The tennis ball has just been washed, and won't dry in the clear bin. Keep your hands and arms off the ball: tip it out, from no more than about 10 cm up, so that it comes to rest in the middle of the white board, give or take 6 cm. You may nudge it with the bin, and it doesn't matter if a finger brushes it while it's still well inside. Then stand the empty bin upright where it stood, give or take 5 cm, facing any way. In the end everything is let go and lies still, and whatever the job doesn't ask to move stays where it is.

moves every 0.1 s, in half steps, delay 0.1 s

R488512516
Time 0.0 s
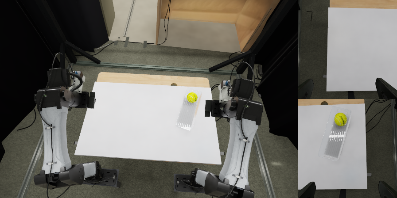C558 R574667344504590544600500491093 L428665356504588547600499493092

R478522533503502499500
R468534550503506499494
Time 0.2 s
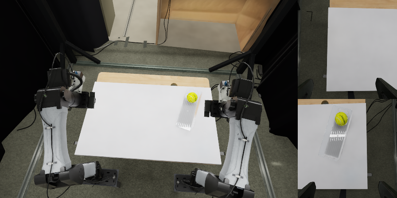C558 R573668345503590544600500493093 L428665356504588547600499493092

R466542557503512499494
R468546558503516499500
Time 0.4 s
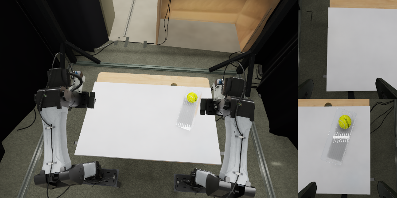C558 R569671350502589545600500494089 L428665356504588547600499493092

R469548556503520499491
R469550556504522498491
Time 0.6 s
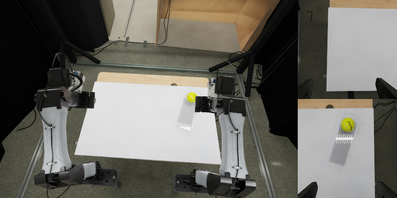C558 R566675355503589546600500492085 L428665356504588547600499493092

R470550554505522499500
R473554554505522499489
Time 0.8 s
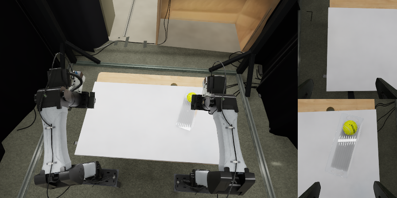C558 R562680360505588547599500490079 L428665356504588547600499493092

R474554552507522497489
R475554550507522497494
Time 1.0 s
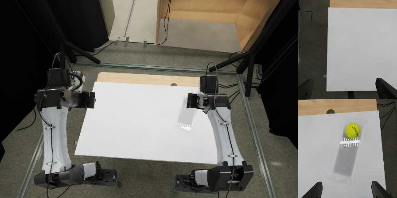C558 R559684364506587548599500486071 L428665356504588547600499493092

R476558548507524497487
R477560549507524497487
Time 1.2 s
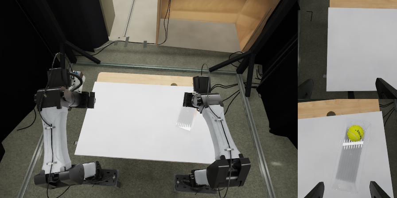C558 R556689369508587549599500483064 L428665356504588547600499493092

R477562547507524497494
R480566542507524497489
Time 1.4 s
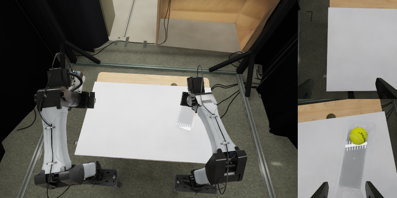C558 R553695373511586550598500479056 L428665356504588547600499493092

R485562537508522495489
R490554532508520495495
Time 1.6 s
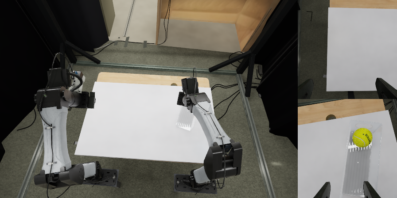C558 R551700376513585551597500475047 L428665356504588547600499493092

R494544526505518496500
R500526516505514496500
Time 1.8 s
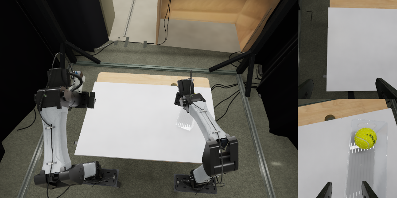C558 R550705379516584551596499472045 L428665356504588547600499493092

R501522514507512497500
R502520513507510497500
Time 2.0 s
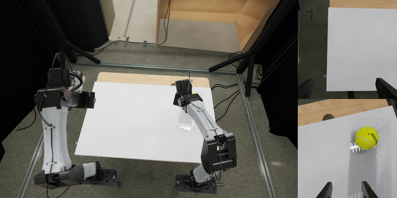C558 R549708380517584551595499470045 L428665356504588547600499493092

R500522512504510498500
R499522509504508498500
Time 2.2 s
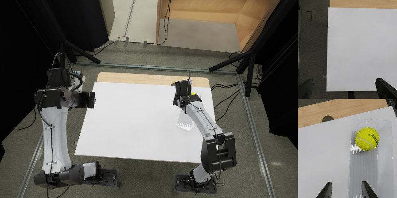C558 R549709380518584552595499468045 L428665356504588547600499493092

R498518511504508498500
R499516509504508498500
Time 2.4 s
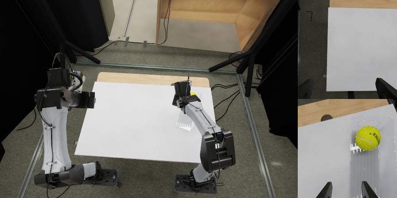C558 R549711381519583552594499467045 L428665356504588547600499493092

R500518512504508498500
R500518512504506498500
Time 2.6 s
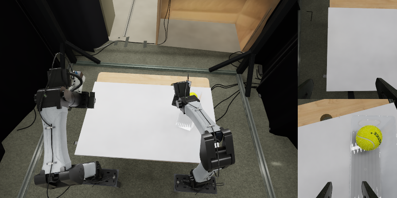C558 R549713381519583552594499466045 L428665356504588547600499493092

R499512509504506498500
R501506505504504498500
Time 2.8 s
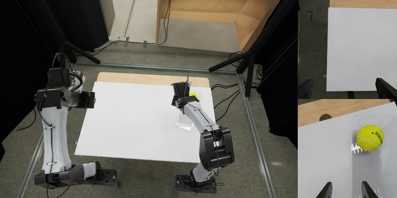C558 R549714382520583552594499466045 L428665356504588547600499493092

R501500505504504498500
R501500505504504498500
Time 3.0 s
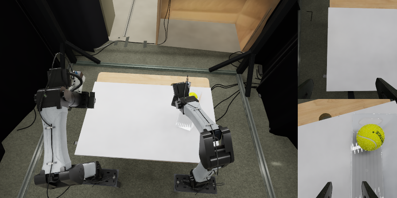C558 R549715382520583552594499466045 L428665356504588547600499493092

R500498507504504498500
R500498507504504498500
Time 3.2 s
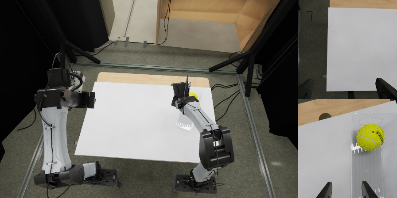C558 R549715382520583552594499466045 L428665356504588547600499493092

R501500505
R502500504
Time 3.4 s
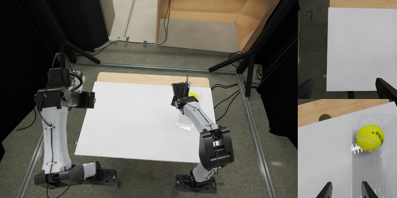C558 R549715382521583552594499465045 L428665356504588547600499493092

hold
hold
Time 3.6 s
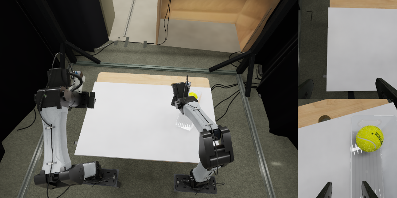C558 R549714382521582553593499464045 L428665356504588547600499493092

hold
hold
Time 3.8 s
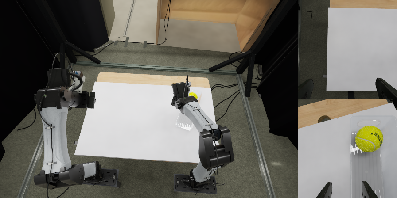C558 R549714382522582553593499464045 L428665356504588547600499493092

R504524505
R512548507
R515570502
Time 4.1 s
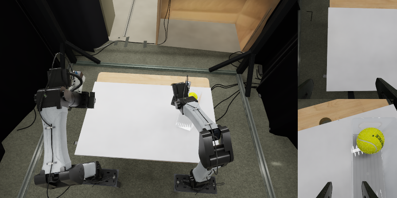C558 R549716384521581555593500464045 L428665356504588547600499493092

R516578496494500499500
R514556497
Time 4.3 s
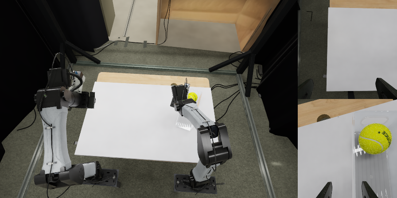C558 R549722384521581555593500464045 L428665356504588547600499493092

R512538496
R511516497498498499480
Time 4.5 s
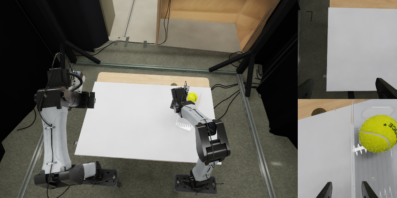C558 R549727384522582554593499463045 L428665356504588547600499493092

R510506499498498499480
R510504499498498499491
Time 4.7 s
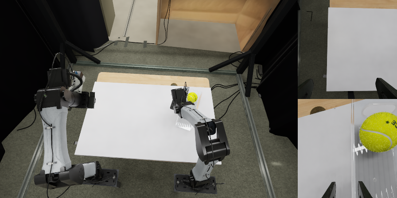C558 R549728384522582554593499463030 L428665356504588547600499493092

R508502498
R508502498
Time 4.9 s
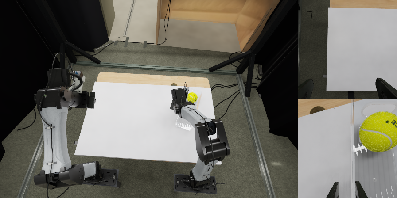C558 R549728384522581554593499463026 L428665356504588547600499493092

R508502498
R507500500498498499475
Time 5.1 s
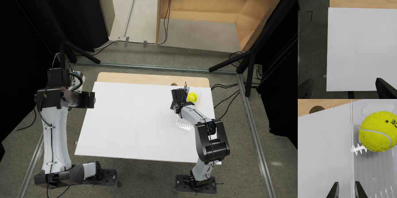C558 R550728384522582554593499463026 L428665356504588547600499493092

R503500499497498501475
R500500500499498502494
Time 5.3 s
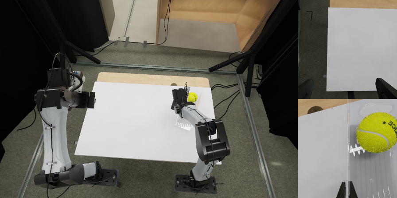C558 R551728384523581553593498464005 L428665356504588547600499493092

hold
hold
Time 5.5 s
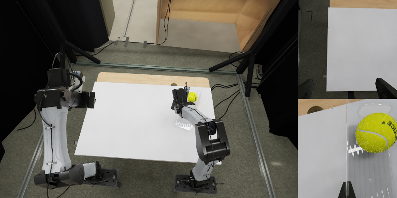C558 R551728384523581553593497464003 L428665356504588547600499493092

hold
R496480500
R496458500501502505498
R482438503508506519498
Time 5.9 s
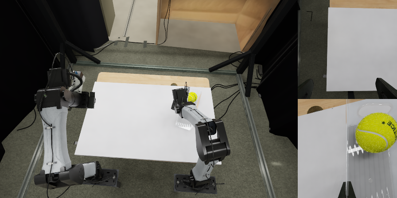C558 R551728383523582553593497464003 L428665356504588547600499493092

R469420509516512533498
R444414516525518543498
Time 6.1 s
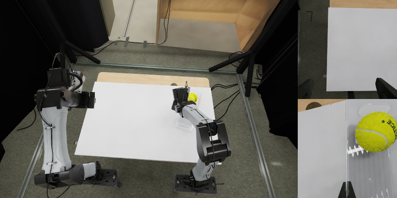C558 R551727382521584550593498464003 L428665356504588547600499493092

R427410521532520547498
R412414519532522547498
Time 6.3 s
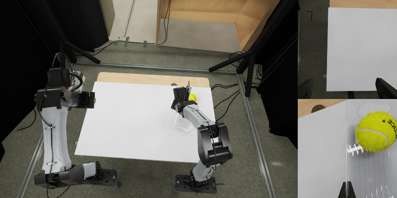C558 R548724381515584551591508459003 L428665356504588547600499493092

R398416518533522546498
R420424517531518535498
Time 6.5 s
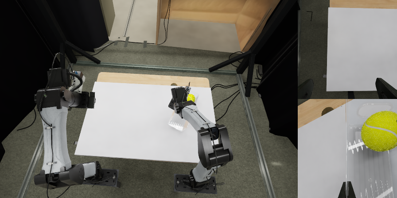C558 R541721381509583555588519456003 L428665356504588547600499493092

R424426515529520534498
R423428512530522532498
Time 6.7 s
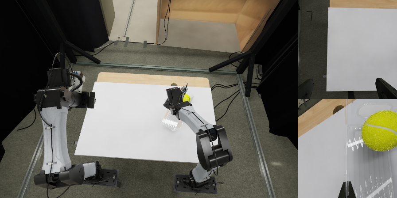C558 R535720382504582558584529454003 L428665356504588547600499493092

R424430510531520530498
R421432507531522530498
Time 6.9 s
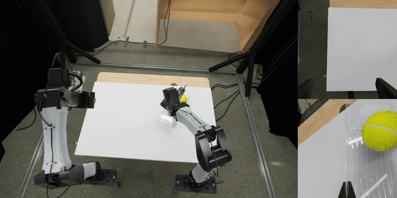C558 R528718382500579561580537453003 L428665356504588547600499493092

R425434504530524527498
R429436502530526525498
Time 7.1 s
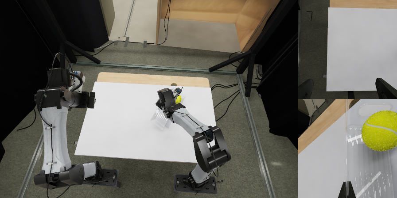C558 R521716382495576564575545452003 L428665356504588547600499493092

R428438504531526526498
R428444504531528526498
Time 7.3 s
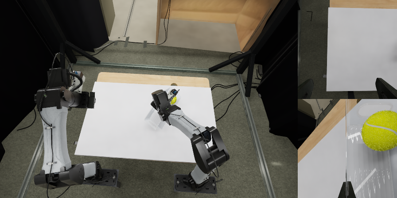C558 R513714382492573568571552452003 L428665356504588547600499493092

R431450503530526525498
R430462500526526523498
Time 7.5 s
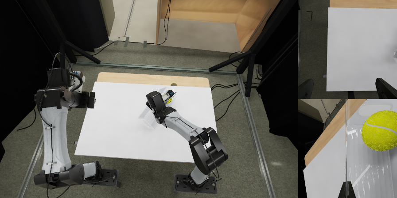C558 R506711381490567573565560453003 L428665356504588547600499493092

R430468500526528523498
R431468503526528523498
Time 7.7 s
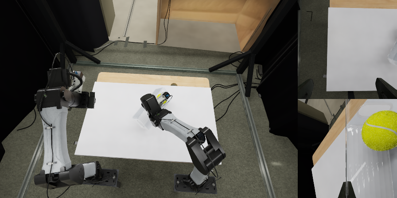C558 R500711380488564576560566454003 L428665356504588547600499493092

R428458504530528527498
R423448508534528529498
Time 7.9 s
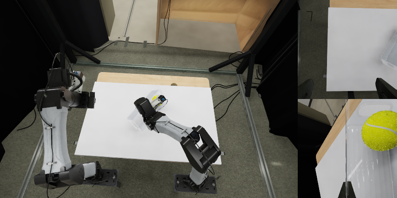C558 R493712379488561578555570454003 L428665356504588547600499493092

R429442509535526528498
R428442508536526529498
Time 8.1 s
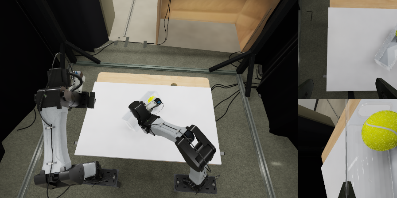C558 R487713378487556582549575456003 L428665356504588547600499493092

R430440507537526531498
R440444506533524527498
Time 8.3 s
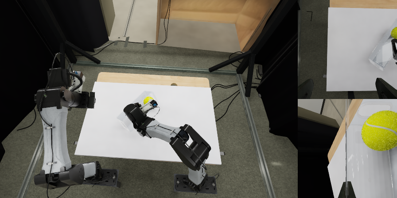C558 R480712378487550586542581460003 L428665356504588547600499493092

R451444504533522527498
R459444506533522527498
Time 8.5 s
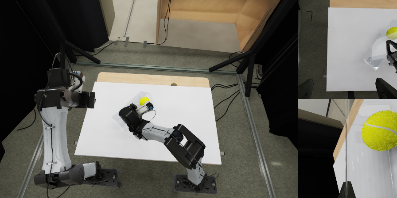C558 R475712377486544589536586463003 L428665356504588547600499493092

R464448502530520525498
R469454500525518520498
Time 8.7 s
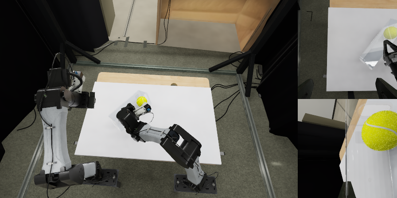C558 R472711377486537592530590468003 L428665356504588547600499493092

R479450504520516517498
R482450503522514518498
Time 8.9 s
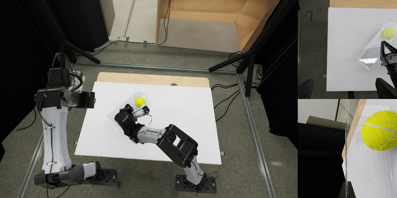C558 R470712377487534593528591470003 L428665356504588547600499493092

R482446503526514523498
R479454497526512523498
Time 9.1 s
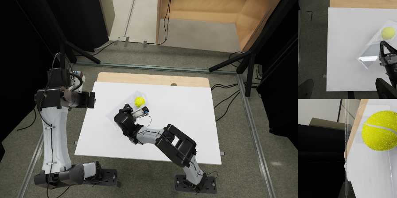C558 R469710377487530595523594474003 L428665356504588547600499493092

R482468491522512518498
R489478491517512510498
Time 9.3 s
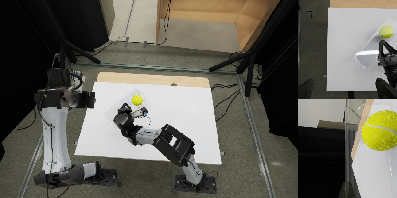C558 R467708377486523596516596479003 L428665356504588547600499493092

R498482492517512510498
R502482489519510511498
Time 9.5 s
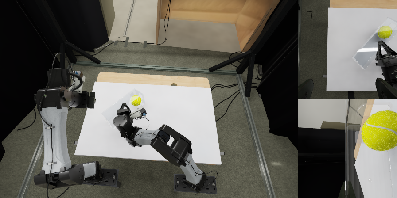C558 R466708377486519597512598482003 L428665356504588547600499493092

R504484489514508508498
R504492489507508500498
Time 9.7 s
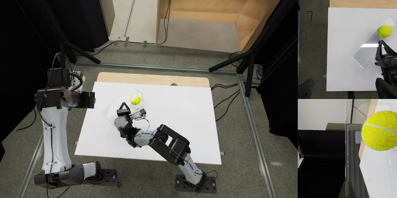C558 R466707377487514598508599487003 L428665356504588547600499493092

R501488491505508499498
R500480493506506501498
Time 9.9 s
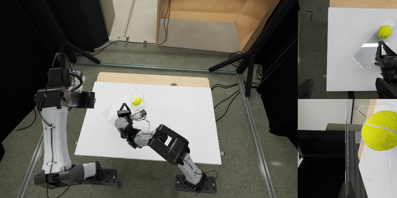C558 R466709377487514598509599487003 L428665356504588547600499493092

R498478492506506501498
R498478492506506501498
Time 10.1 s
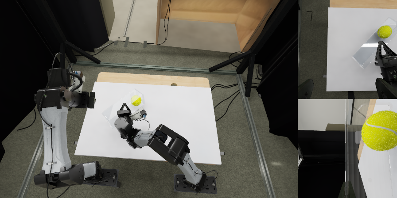C558 R466709377488514598509599487003 L428665356504588547600499493092

R499480495505504503498
R499482497
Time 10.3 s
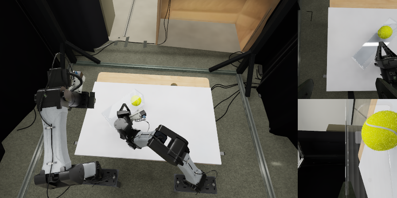C558 R466708376489513598509599488003 L428665356504588547600499493092

R500486500
R499488502
